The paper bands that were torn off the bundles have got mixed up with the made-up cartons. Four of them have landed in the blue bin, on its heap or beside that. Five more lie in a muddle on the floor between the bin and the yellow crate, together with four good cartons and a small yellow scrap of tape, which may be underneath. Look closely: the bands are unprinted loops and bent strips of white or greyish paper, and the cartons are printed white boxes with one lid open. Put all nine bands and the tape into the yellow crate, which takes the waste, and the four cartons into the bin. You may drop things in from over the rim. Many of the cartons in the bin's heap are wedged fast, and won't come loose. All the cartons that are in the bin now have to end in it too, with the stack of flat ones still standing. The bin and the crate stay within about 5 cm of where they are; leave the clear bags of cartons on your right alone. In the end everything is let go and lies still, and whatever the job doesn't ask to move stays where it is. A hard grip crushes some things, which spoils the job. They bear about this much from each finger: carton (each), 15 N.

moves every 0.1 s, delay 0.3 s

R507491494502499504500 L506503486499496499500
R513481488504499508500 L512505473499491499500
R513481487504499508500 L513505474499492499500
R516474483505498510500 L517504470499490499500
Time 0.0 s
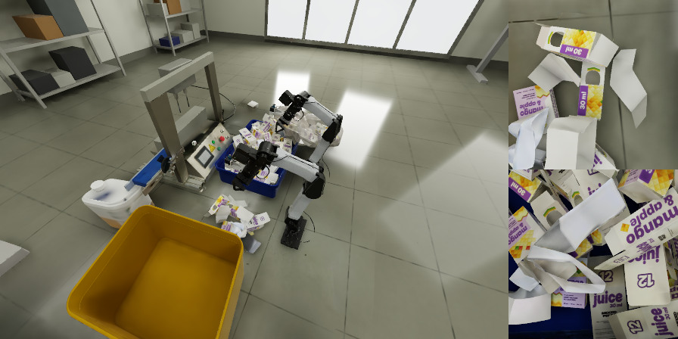C545 R544681529460589520544500590094 L486680411459588522546499589095

R517474482505497511500 L518505468498489498500
R517476482504497510500 L519508466498488496500
R520472479505497512500 L521509465498487496500
R522469478506497512500 L522509464498487496500
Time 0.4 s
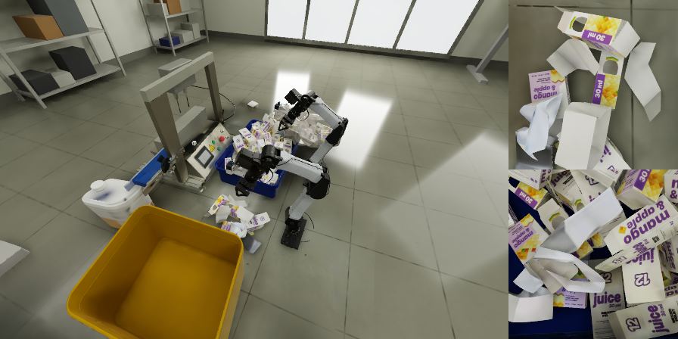C545 R548675525452584525544498590094 L489681403456588517535500594095

R520470479506497512500 L522509467498487496500
R521467478507497513500 L516506480498493496500
R521467478507497512500 L510505492498498497500
R520469479507497512500 L507504498499501497500
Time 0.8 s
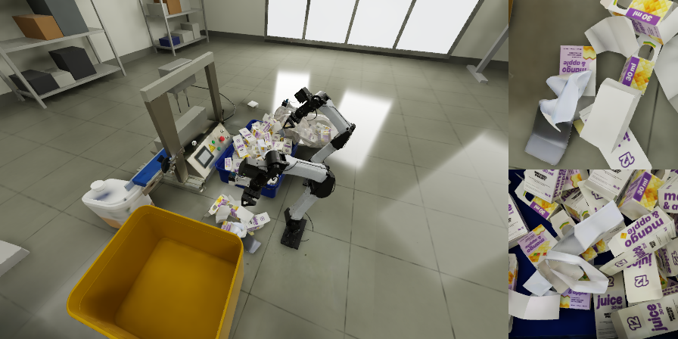C545 R554667519443576530543497590094 L493683391456589508519500598095

R514476484505497509500 L506504498
R511483488504498507500 L506503498
R509485489503498505500 L506503498
R510483488504498506500 L505503499
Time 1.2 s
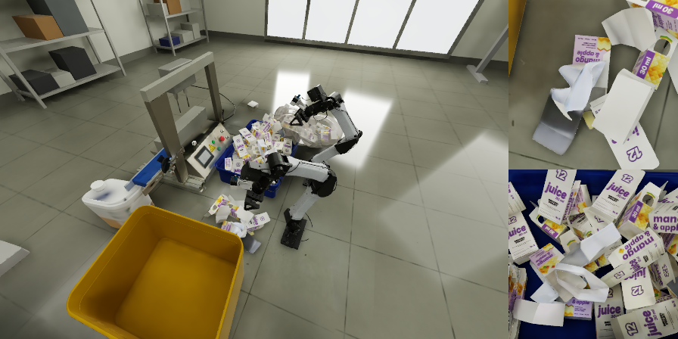C545 R561657513432565535542495590094 L495684388456590506514500599095

R510482488504498507500 L504502500
R509485489504498506500 L502501500
R508487490503498505500
R506488491503498504500
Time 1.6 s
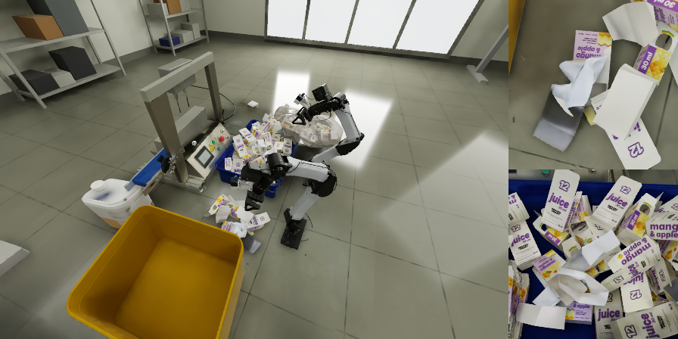C545 R564653511430561537542494590094 L496684387458590506515501599095

R506488491503499504500
R507488491503499504500
R507489493503500504500
R507491496502502504500
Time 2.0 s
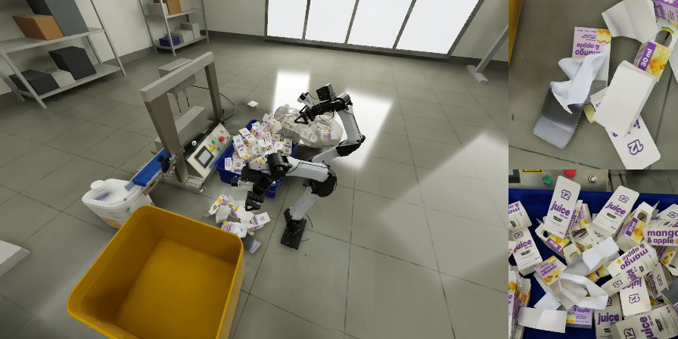C545 R566651509427557538542494590094 L496685387458591506515500599095

R505494498501502503500
R504495498501501503500
R503495499501501503500
R503495498501501503500
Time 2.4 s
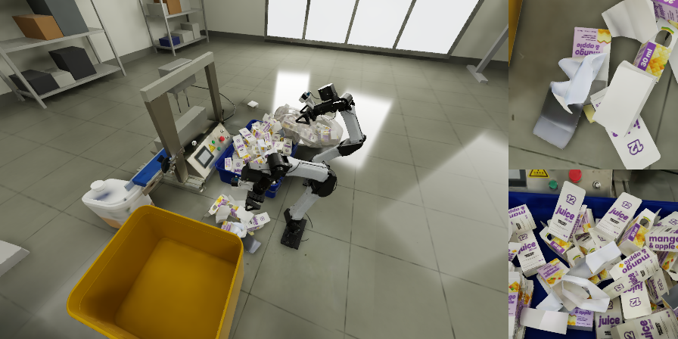C545 R566649507426555537540492591094 L496685387458591506515501599095

R502495499
R500496500
R499497500
R499497500
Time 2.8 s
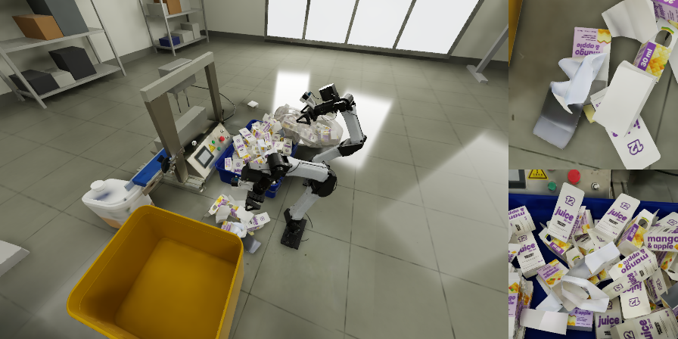C545 R567648507425554538541492591094 L496685387458591506515501599095

R499497500
R499497501
R499497501
R500498500
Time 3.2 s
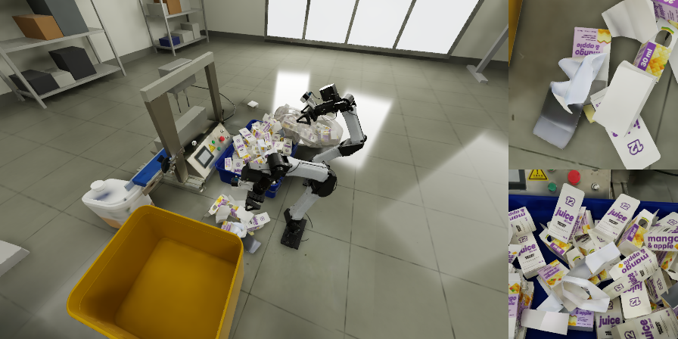C545 R567648507425554538541493591094 L496685387458591506515501599095

hold
hold
hold
hold
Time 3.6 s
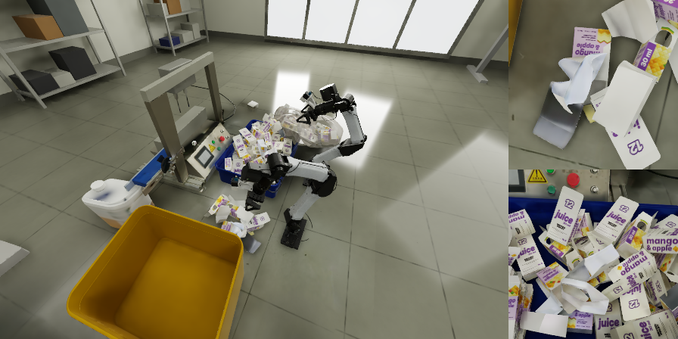C545 R567648507425553539541493591094 L496685387458591506515501599095

hold
L498503501500502499500
L493513503501508494500
L487527506503516488500
L482542509506524482500
L482551513510530479500
L485554517514533479500
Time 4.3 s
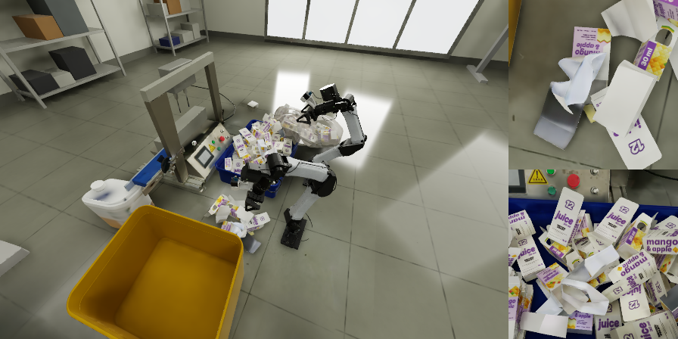C545 R567648507425553539541493591094 L496686387460591507518501598095

L490547519517532483500
L495536518517528488500
L499525515515521492500
L503513513511514496500
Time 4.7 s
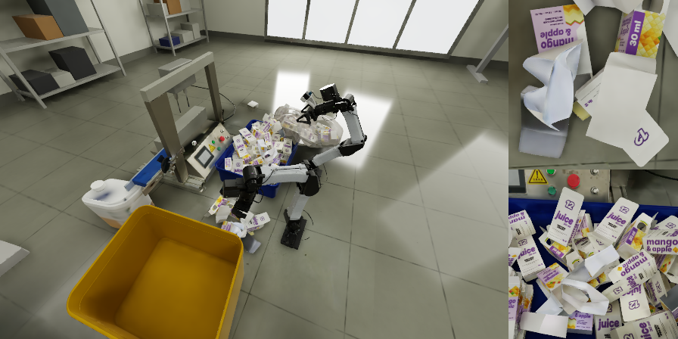C545 R567648507425553539541493591094 L488702389486597520540487591095

L505504510508508498500
L505501509506505498500
L505501507506503497500
L506502507505502497500
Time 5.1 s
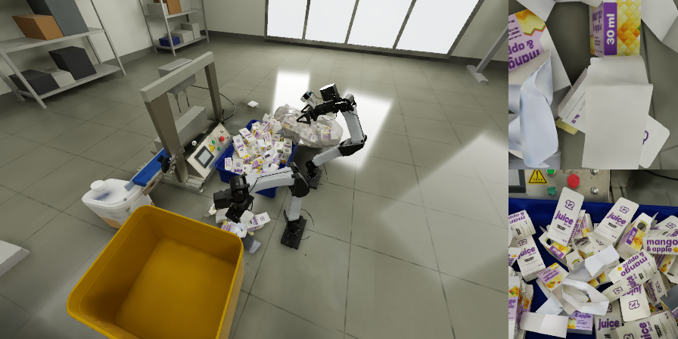C545 R567648507425553539541493591094 L486709391498595530555476580095

L506502507505501497500
L506502506504501496500
L505502504503500496500
L503501502502500497500
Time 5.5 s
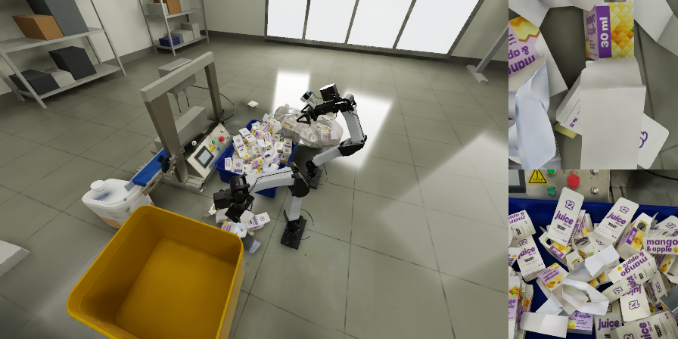C545 R567648507425553539541493591094 L486709392497595532558475578095

L502500501
hold
hold
hold
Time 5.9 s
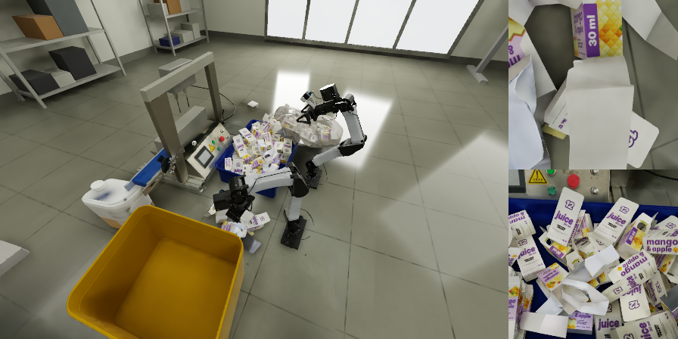C545 R567648507425553539541493591094 L488710393501594535557471576095

hold
L500512505500500501495
L500523509500500501495
L500524510499500501495
L495519509499499504495
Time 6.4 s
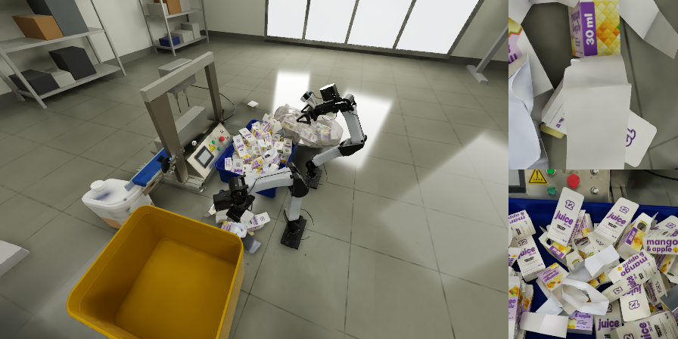C545 R567648507425553539541493591094 L488710393502593536557470576094

L491514508498499506495
L491513507499498506495
L492512507499498506495
L492509505499498506495
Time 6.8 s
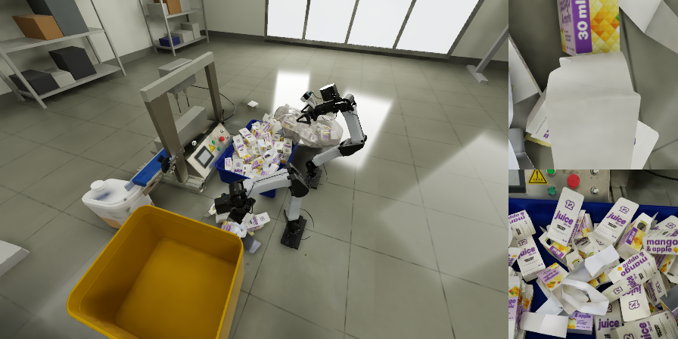C545 R567648507425553539541493591094 L490718396506593536556467576086

L492507505499499505495
L492505505499499505495
L493505505499499504495
L495507505499499504500
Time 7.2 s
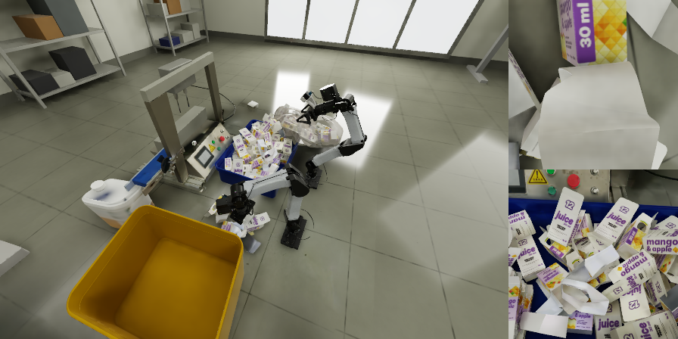C545 R567648507425553539541493591094 L490723397505593536556468576079

L495505504499498504500
L495502503499498504495
L494499502499499504495
L495497502499499504495
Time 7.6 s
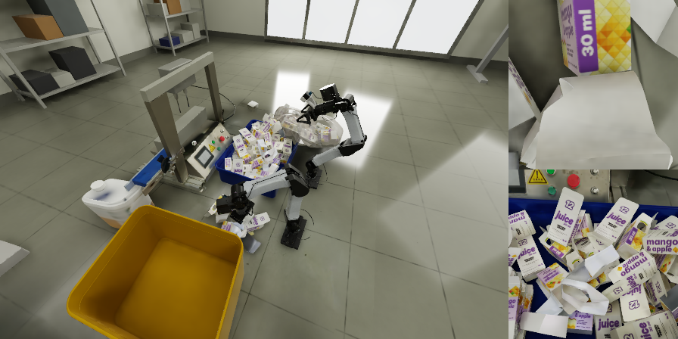C545 R567648507425553539541493591094 L489726398504593536557468576074

L496497502499499504495
L496497502499499503495
L497498501500499503495
L498499500500499501495
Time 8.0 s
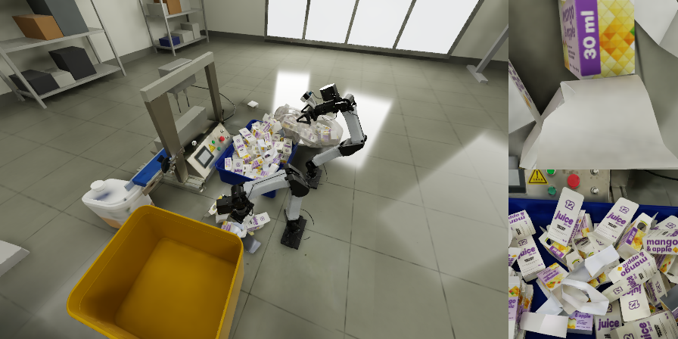C545 R567648507425553539541493591094 L489726399503593536557469576067

L499500500500500501495
L500500500500500500495
L500500500500500500495
L500500500500500500495
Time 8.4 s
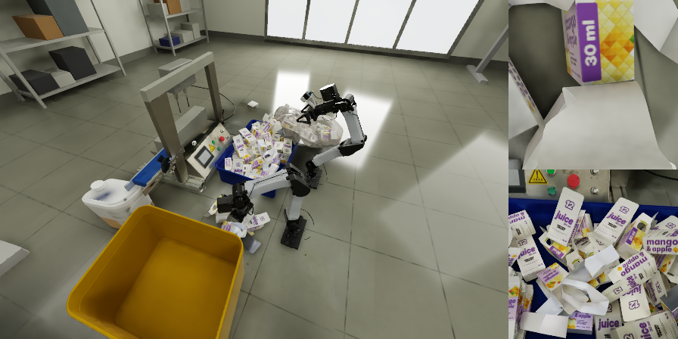C545 R567648507425553539541493591094 L488726399501594535557470577060

L500500500500500500495
L500500500500500500495
L500500500500500500495
L500500500500500500495
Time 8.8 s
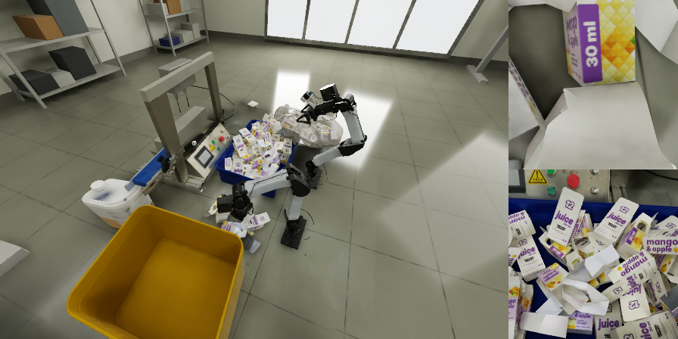C545 R567648507425553539541493591094 L488726399501594535557471577052

L500500500500500500495
L500500500500500500495
L500500500500500500495
L500500500500500500495
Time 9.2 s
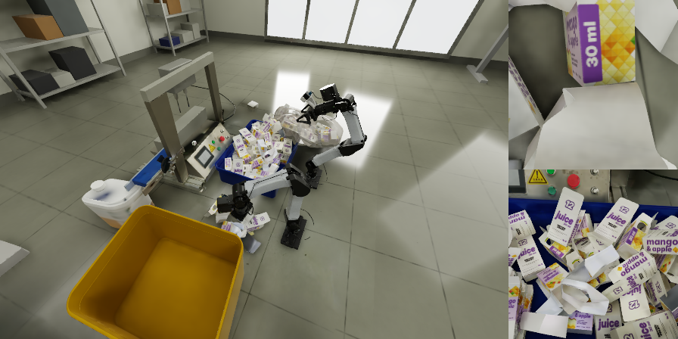C545 R567648507425553539541493591094 L488726399501594535557471577046

L500500500500500500495
L500500500500500500495
L500500500500500500495
L500500500500500500495
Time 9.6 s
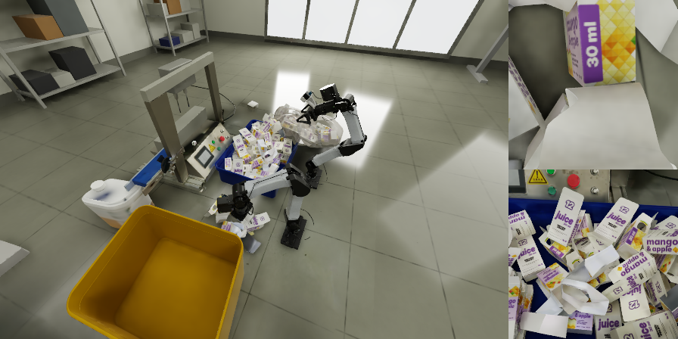C545 R567648507425553539541493591094 L488726399501594535557471577041

L500500500500500500495
L500500500500500500495
L500500500500500500495
L500500500500500500508
